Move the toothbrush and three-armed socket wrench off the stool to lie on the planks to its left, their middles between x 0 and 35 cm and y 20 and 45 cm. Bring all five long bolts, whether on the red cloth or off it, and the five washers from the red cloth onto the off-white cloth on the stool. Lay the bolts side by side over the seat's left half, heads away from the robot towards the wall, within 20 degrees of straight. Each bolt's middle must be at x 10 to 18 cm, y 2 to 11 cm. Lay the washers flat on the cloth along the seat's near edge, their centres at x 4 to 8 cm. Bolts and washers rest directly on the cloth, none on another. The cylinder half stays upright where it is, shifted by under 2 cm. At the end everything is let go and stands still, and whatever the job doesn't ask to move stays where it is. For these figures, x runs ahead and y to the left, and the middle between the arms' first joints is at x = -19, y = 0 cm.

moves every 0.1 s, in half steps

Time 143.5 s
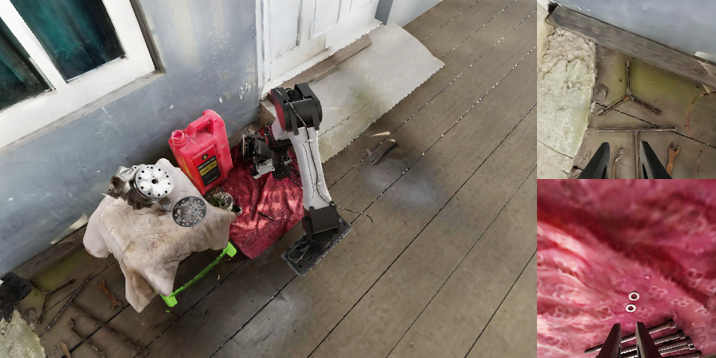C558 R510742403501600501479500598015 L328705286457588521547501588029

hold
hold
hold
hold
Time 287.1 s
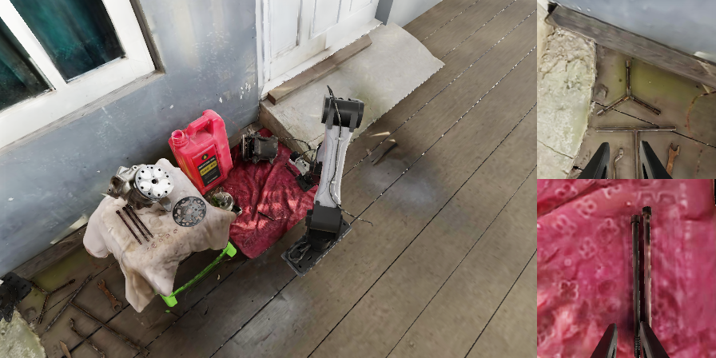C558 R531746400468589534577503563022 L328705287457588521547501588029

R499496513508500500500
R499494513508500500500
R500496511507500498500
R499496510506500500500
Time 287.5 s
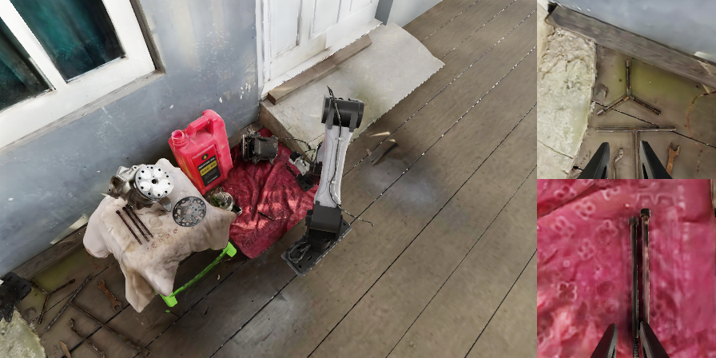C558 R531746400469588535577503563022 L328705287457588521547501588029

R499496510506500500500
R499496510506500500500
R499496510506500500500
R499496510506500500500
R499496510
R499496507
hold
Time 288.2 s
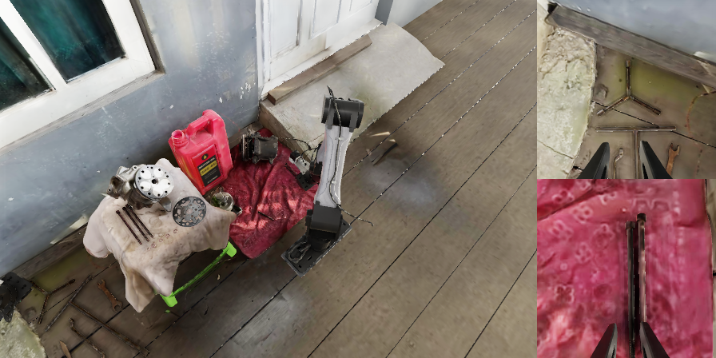C558 R531746401469588537577501563022 L328705287457588521547501588029

hold
hold
hold
R500506500
R499512499
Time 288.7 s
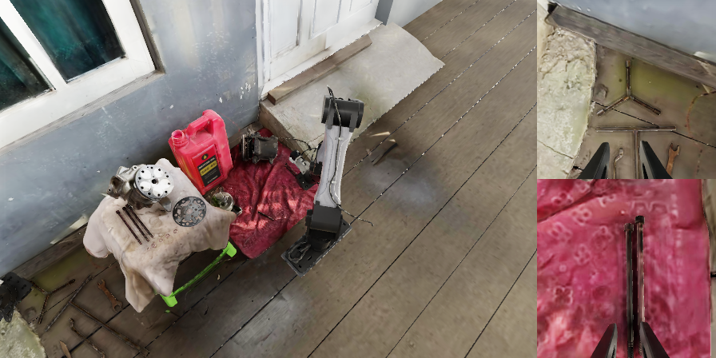C558 R531746402469587537577501563022 L328705287457588521547501588029

R500516497
R500512500
R501512496
R501512493
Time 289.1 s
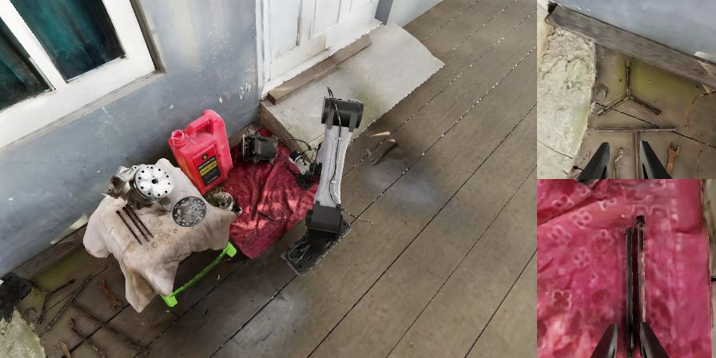C558 R531746402468586539577500564022 L328705287457588521547501588029

R503512491
R503512491
R503512491
R503512491
R503512491
R503512491494502497478
R503512491494502497478
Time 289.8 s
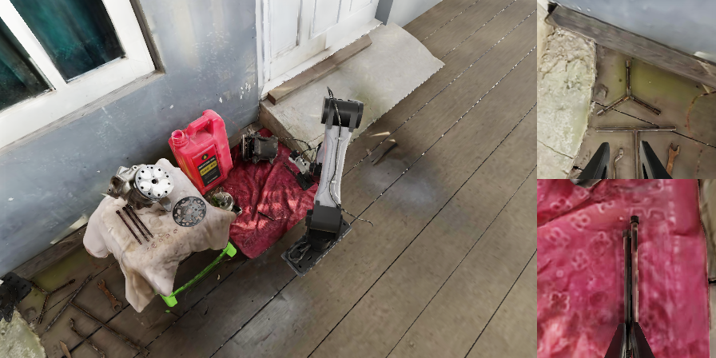C558 R531746403468586540577499564004 L328705287457588521547501588029

R503512486493502499494
R503512486493502499500
R503512486491502497500
R503514486491502497500
R504514484491502497500
R503514486491502497500
R503514486491502497500
R504514484491502497500
R504514484491502497500
R504514484491502497500
R504514484491502497500
R504514484491502497500
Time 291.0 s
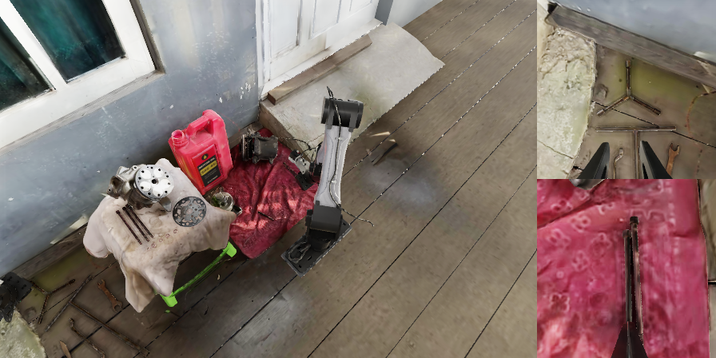C558 R531746403467586540577499564000 L328705287457588521547501588029

R504514484491502497514
R504514484491502497512
R504514484491502497509
R504512484491502497500
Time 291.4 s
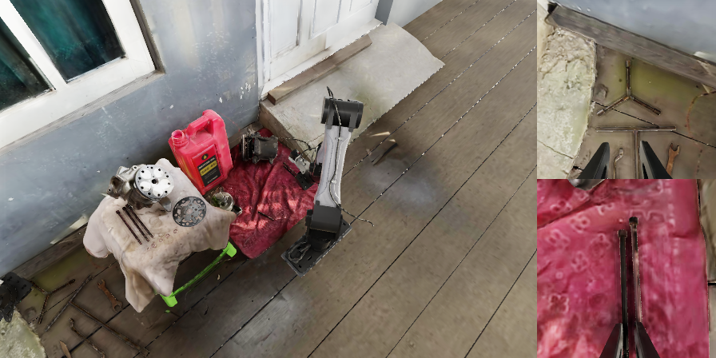C558 R531746404467585540577499564013 L328705287457588521547501588029

R504512484491502497500
R504512484491502497500
R504512484491502497500
R504512484491502497500
R504512484491502497500
R504512484491502497500
R504512487491502497500
R504512487491502497500
R504510487491502497500
R504510487491502497500
R503500480491502497500
R501492473489502497500
R501466473489502497500
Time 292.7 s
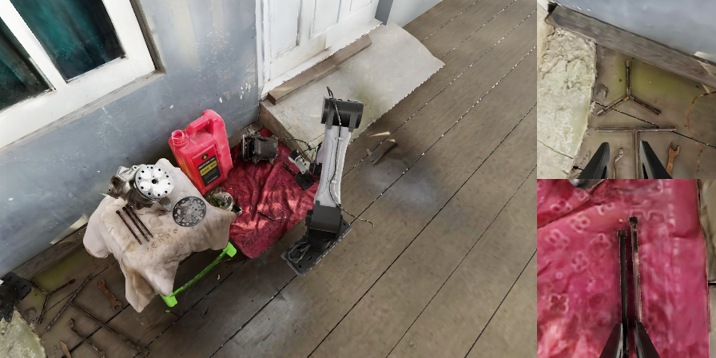C558 R531746403467586540577500564013 L328705287457588521547501588029

R501440476489502497500
R503442480490502496500
R503452497497502494500
R506476506
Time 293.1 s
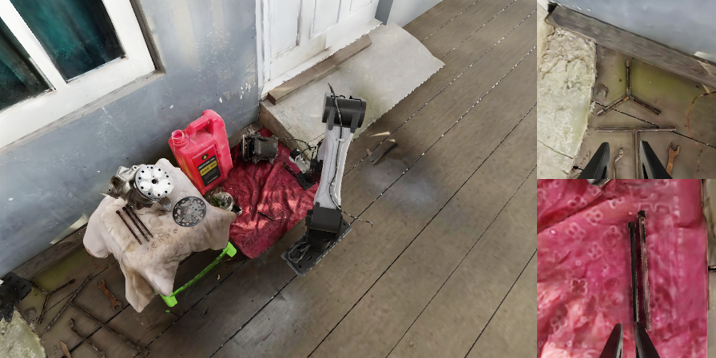C558 R531742399469589534577503563013 L328705287457588521547501588029

R503490500500500497500
R501494504
R503500506503496500500
R503500506
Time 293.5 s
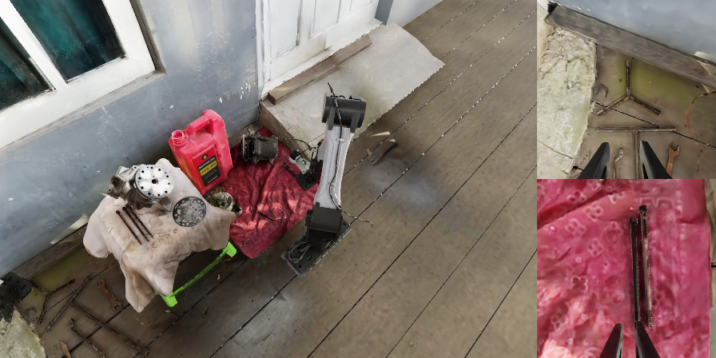C558 R531742399469589534578503563013 L328705287457588521547501588029

R503500506
R502494510
R502490513504496499500
R502490513
R502490513
R502490513
R502490510
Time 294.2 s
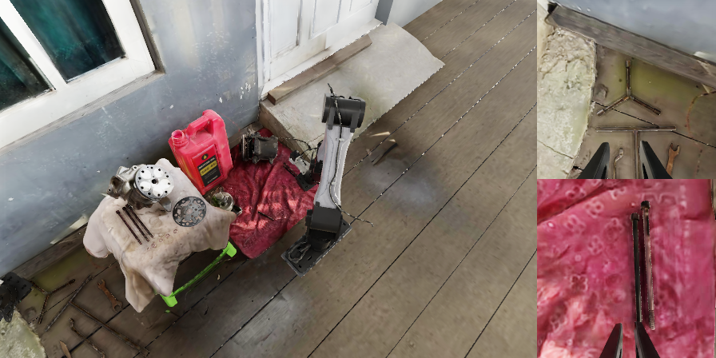C558 R531743398469589533577504563013 L328705287457588521547501588029

R502490510
R502490510
R502490510
R502490510
R502490510
R502490510
R502490510
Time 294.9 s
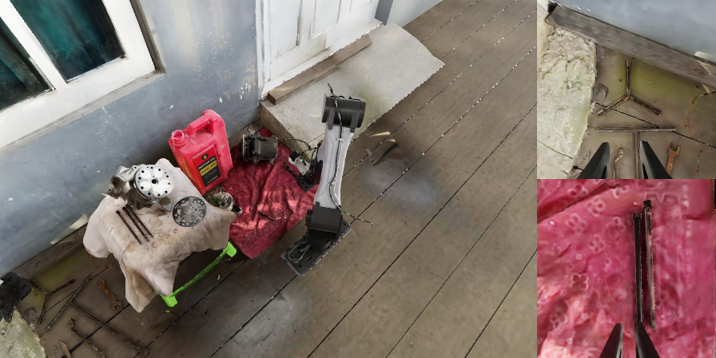C558 R531743398469589532577503564013 L328705287457588521547501588029

R503490511
R502490513
R502490513
R502490510
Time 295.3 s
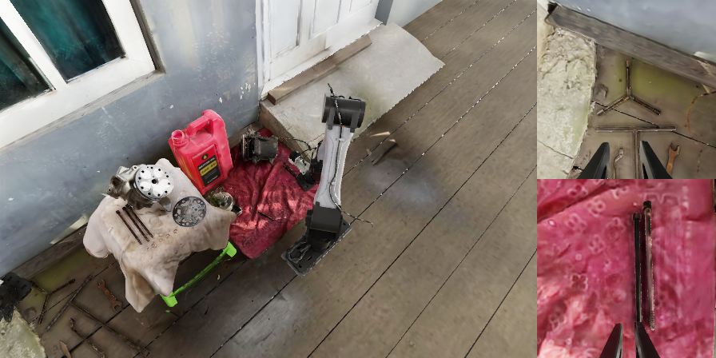C558 R531743398469589532576503565013 L328705287457588521547501588029

R502490510
R502490510
R502490510
R502490510
R502490510
R502490510
R502492507
R500496503
